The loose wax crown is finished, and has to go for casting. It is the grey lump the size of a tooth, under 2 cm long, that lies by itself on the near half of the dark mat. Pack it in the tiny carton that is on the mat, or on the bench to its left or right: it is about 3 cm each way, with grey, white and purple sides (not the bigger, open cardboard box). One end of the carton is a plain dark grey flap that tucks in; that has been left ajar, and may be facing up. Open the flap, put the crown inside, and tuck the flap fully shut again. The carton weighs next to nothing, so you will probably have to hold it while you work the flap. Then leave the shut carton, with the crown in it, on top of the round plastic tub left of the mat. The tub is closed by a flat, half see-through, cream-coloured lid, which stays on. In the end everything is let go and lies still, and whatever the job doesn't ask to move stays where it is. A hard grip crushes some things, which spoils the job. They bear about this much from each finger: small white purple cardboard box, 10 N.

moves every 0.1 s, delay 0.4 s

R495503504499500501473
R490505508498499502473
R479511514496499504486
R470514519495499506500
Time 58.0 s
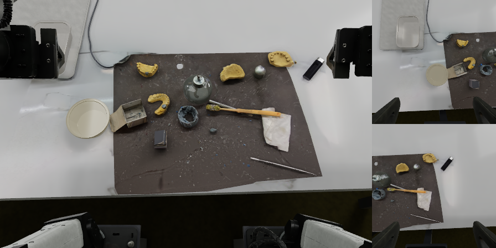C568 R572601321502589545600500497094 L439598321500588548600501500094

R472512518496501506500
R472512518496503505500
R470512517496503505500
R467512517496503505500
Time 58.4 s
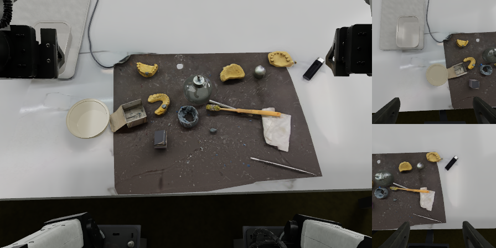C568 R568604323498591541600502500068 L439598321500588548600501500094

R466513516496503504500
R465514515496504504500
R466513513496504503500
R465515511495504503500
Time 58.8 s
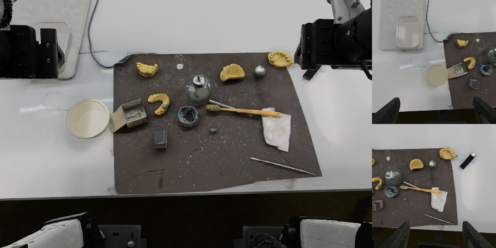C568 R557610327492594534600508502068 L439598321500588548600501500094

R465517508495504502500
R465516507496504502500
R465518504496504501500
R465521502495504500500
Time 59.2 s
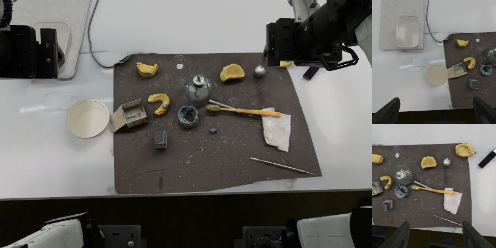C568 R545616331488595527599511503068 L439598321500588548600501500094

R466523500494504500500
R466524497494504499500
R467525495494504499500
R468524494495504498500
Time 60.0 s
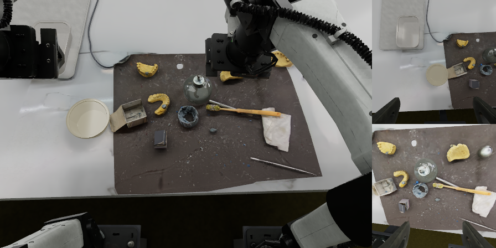C568 R520628330487598516599513502068 L439598321500588548600501500094

R471528487495504496500
R473528486495504496500
R473529483496504496500
R474529481496504495500
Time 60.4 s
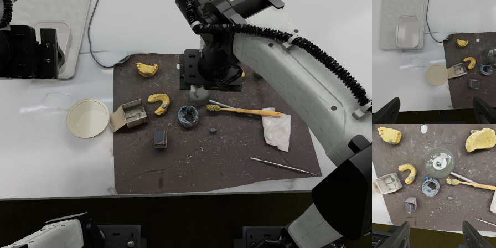C568 R509635326488599511599512502068 L439598321500588548600501500094

R476528480496503495500
R479526482497503495500
R485523484498504495500
R490519487498504495500
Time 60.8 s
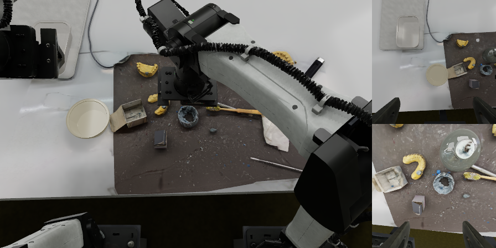C568 R499643320490599506600510502068 L439598321500588548600501500094

R493516489498504496500
R496514491498503496500
R498513492499503496500
R499512492499502495500
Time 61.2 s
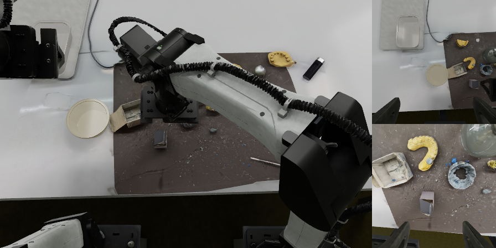C568 R491650314493600503600507502067 L439598321500588548600501500094

R499512492499502495500
R499512492498502495500
R500512492498502495500
R501511492498501495500
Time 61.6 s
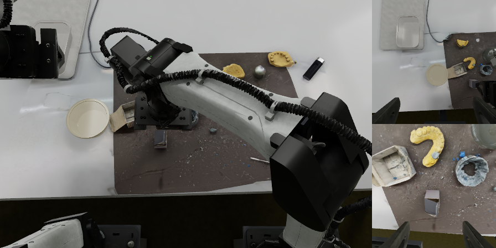C568 R488653312493600503600507500067 L439598321500588548600501500094

R503509494499501496500
R504508495499501496500
R505507496499502496500
R505505497499501496500
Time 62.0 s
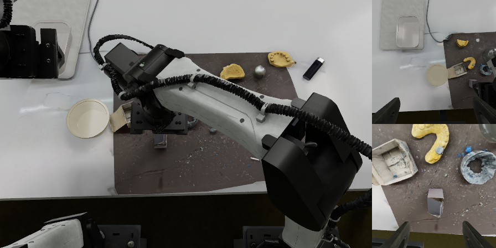C568 R486655310494600502600506500067 L439598321500588548600501500094

R505505497499501496500
R505505497499501496500
R504505497499501496500
R504504497499501497500
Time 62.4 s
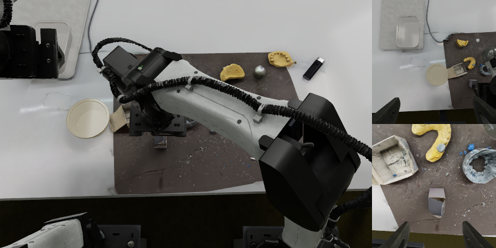C568 R486655310494600502600506500067 L439598321500588548600501500094

R504502498
R504500498
R503500498
R503500498
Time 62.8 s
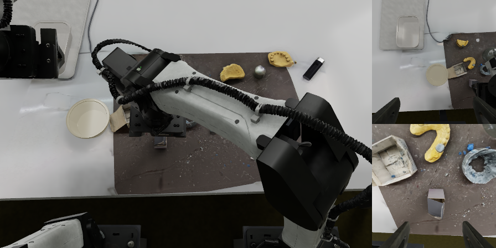C568 R486656310495600502600505499067 L439598321500588548600501500094

R503500498
R502500498
hold
hold
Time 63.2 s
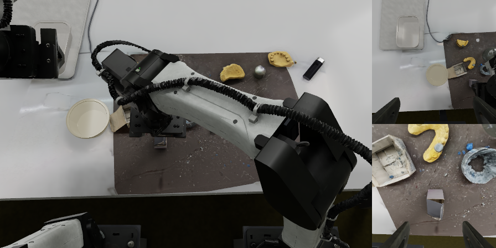C568 R486657310496600502600504499067 L439598321500588548600501500094

hold
hold
hold
R496502502501500501500
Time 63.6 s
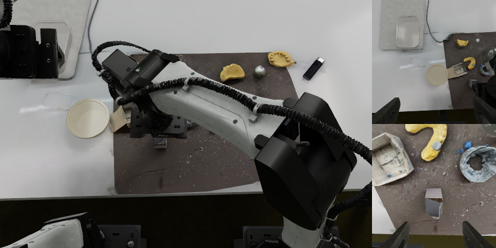C568 R487657309497600502600503499067 L439598321500588548600501500094

R492505505502500503500
R490511504502499503500
R488516504503499504500
R487518505503499504500
R487517506503500504500
R487516508503500504500
R489515507503500504500
R490511507503500504500
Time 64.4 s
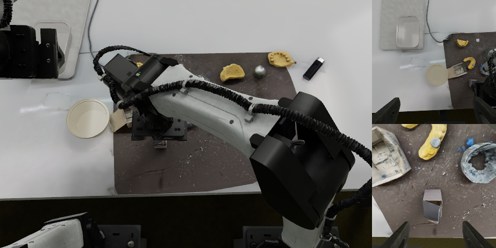C568 R487660308498600501600502499067 L439598321500588548600501500094

R491509506503500504500
R490508506503500503500
R491509505502500503500
R494508504501500502500
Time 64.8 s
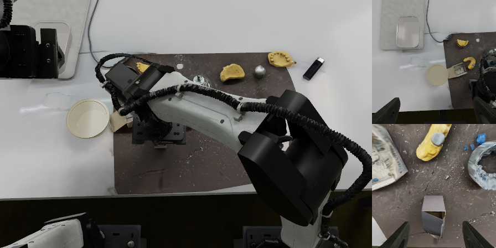C568 R487665308498600501600502499067 L439598321500588548600501500094

R496508502501499501500
R497506502
R496504503
R494502504
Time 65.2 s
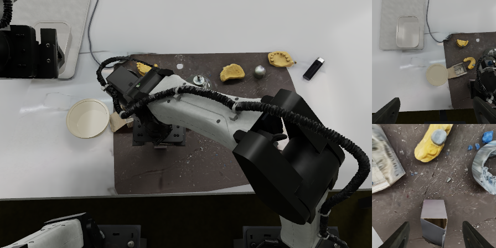C568 R486668308498600501600502499067 L439598321500588548600501500094

R493500505502499503500
R492500505502500503500
R492500505502500503500
R493500505
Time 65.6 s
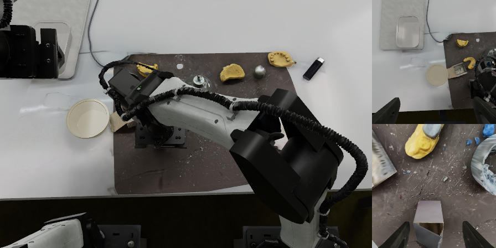C568 R488669307499600500600501499067 L439598321500588548600501500094

R495500504
R496500502
R497499501
hold
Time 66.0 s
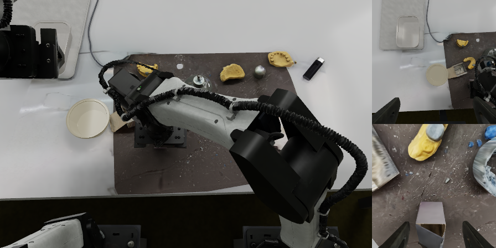C568 R487669308498600501600502499067 L439598321500588548600501500094

hold
hold
R499499500500500500460
R499499500500500500460
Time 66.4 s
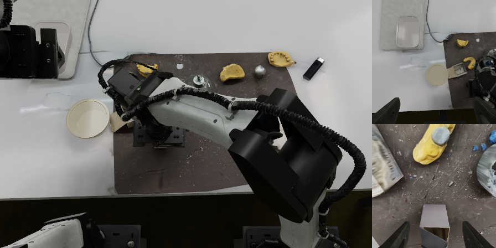C568 R486670309497600502600503499067 L439598321500588548600501500094

R499499501500500500480
hold
hold
hold
R499491501 L503501503500499498476
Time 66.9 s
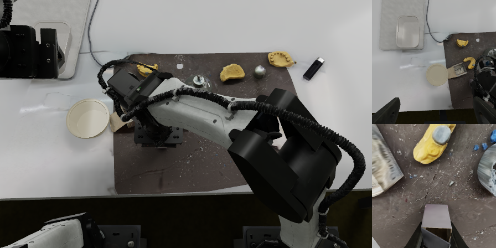C568 R486670308497600501600503499029 L439598321500588548600501500094

R499483501 L506501505500498495476
R503469502500500501500 L513503510499496490488
R508460503500501502500 L520504515499494485500
R512461501 L522503516499495485500
R519459507502502506500 L524501517500494483500
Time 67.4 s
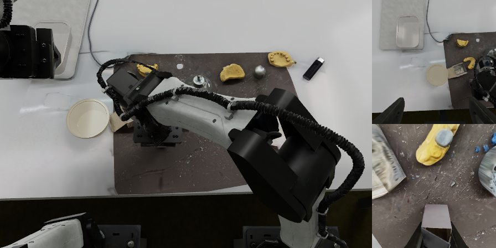C568 R485669309497600502600503499029 L439598321500588548600500500077

R527456515504504511500 L527500518500493481500
R528459517504504512500 L526498517500493482500
R532466516506503513500 L528499517499493481500
R532475514506501514500 L528500517499493481500
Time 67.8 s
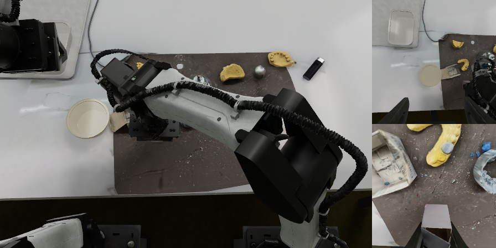C568 R484663310496600502600504498029 L442601324505589545599491506071

R531479513507501514500 L528499516499493481500
R530475519511501516500 L529501515498493481500
R528471520515501517500 L530505514496493480500
R526472518515500516500 L529507513495493481500
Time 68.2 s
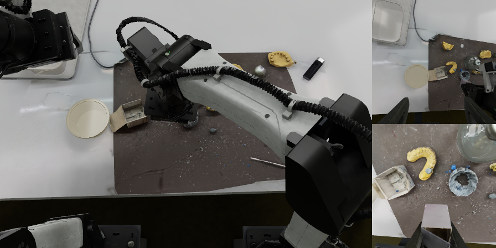C568 R493652318487599509599514491029 L448603328515589543596477514071

R527472517517500515500 L531510512493493480500
R528472517519499515500 L534512512491492480500
R523476513517498513500 L530510510493494482500
R516477511516498511500 L532511509491493481500
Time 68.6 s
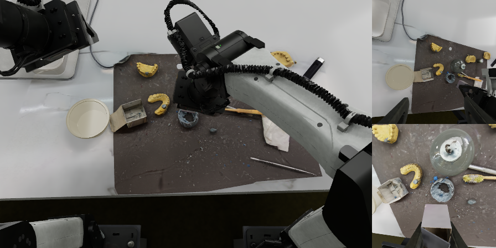C568 R505647323477596517596526485029 L455604331525587543591464522071

R510479509515497509500 L534512508489492479500
R505485505512496507500 L539513508487491477500
R502487504510496505500 L541515507485491477500
R499488503508496505500 L541514505483491477500
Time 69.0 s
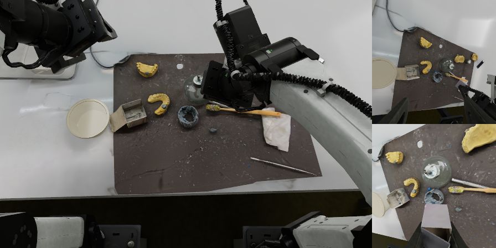C568 R515642327468590529591537484029 L462608334534586539582453531071

R498489502507496504500 L541513504483491477500
R499490501507497504500 L541513502482491478500
R499490501507497504500 L541513500480491478500
R500491501506498503500 L541512498479491479500
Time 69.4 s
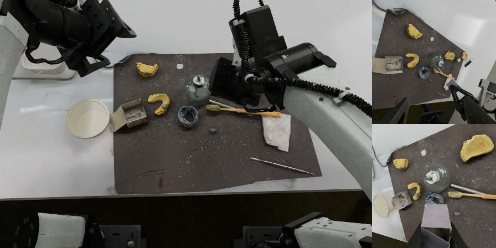C568 R517640329465587534590541487029 L471613336546583532570444544071

R499493502504499502500 L540513497478491480500
R499497502 L539514494478492481500
L538515493477492481500
L536516492477493483500
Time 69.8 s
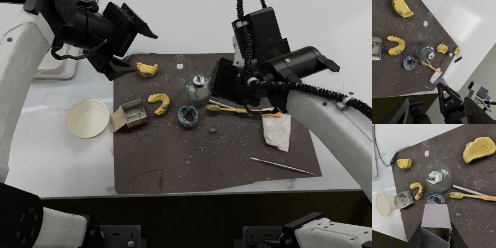C568 R517638329462585536589544490029 L482618337557578524555442560071

R501502499 L533515492478494484500
L528512493481495487500
L524510493483496488500
L520508493485497490500
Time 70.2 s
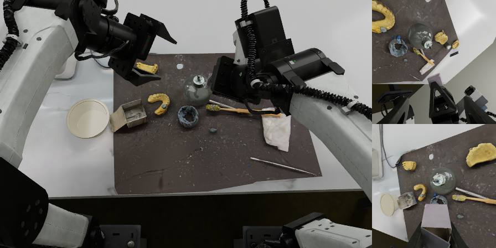C568 R517637330461583539589546492029 L492623335567573515540448575071

L518507493487498491500
L516507492488499492500
L515507492489500493500
L513505493490500494500
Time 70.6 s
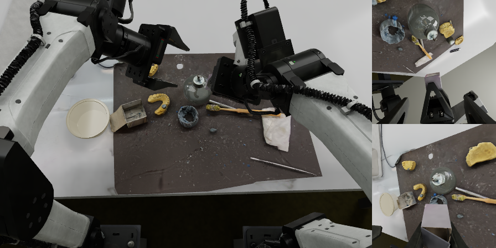C568 R517637329461584538589545492029 L498628334573568508531457585071

L513506493490500494500
L513506492490500494500
L512507491490501494500
L510506492491501495500
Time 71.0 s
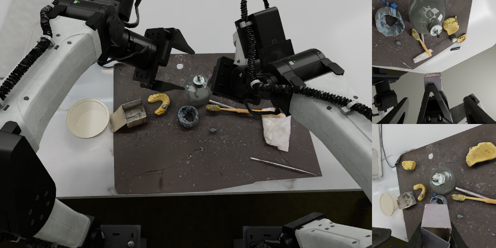C568 R517637329461584538589545492029 L501629333575565506526462589071

L508504493493501495500
L507503493494502496500
L507502493495502496500
L507502493495502496500
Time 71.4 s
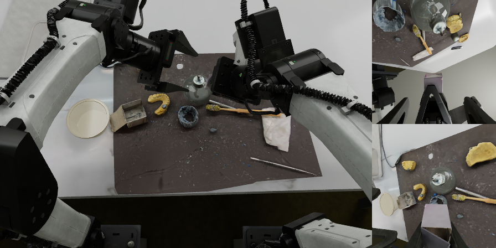C568 R517637329461584538589545492029 L503631333577564504524465591071

L507502493495502496500
L505502494495502497500
L503502496497501498500
L501501497
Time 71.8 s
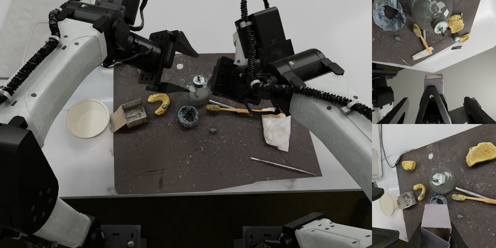C568 R517637329461584538589545492029 L503631332577563503524466591071

L500500498
hold
hold
hold
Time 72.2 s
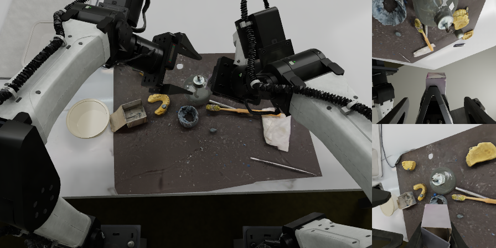C568 R517637329461584538589545492029 L505632331579561500524469592071

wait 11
L505497504503500498500
L509495507506501496500
L513497507507501494500
L515499505507501494500
L515502502505501495500
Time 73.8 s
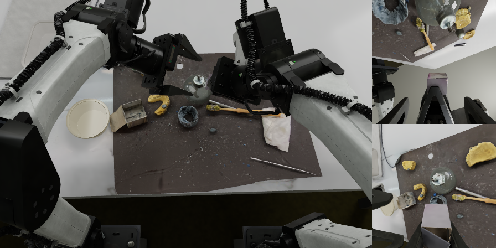C568 R517637329461584538589545492029 L505632331580560499524470592071

L514501502505500496500
L513501503504500497500
L512502504503499498500
L512502505503499499500
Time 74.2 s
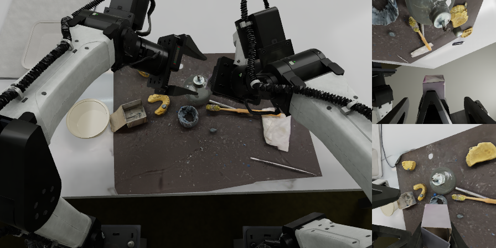C568 R517637329461584538589545492029 L508633332581559501524465591071

L512504505503499499500
L508505505
L506507505
L506508505501498501500
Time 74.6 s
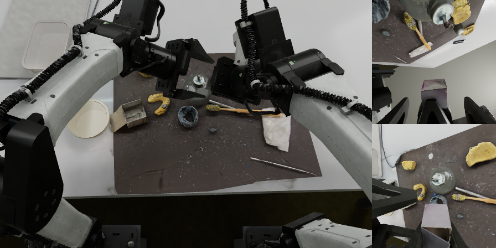C568 R517637329461584538589545492029 L512635331582557501524463590071

L506508505
L506509503499498502500
L504511501498498502500
L503513500497498502500
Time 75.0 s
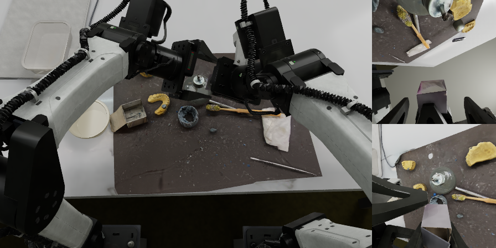C568 R517637329461584538589545492029 L515635331583555501524462589071

L501512501497499502500
L501509503
L500508505
L500508505
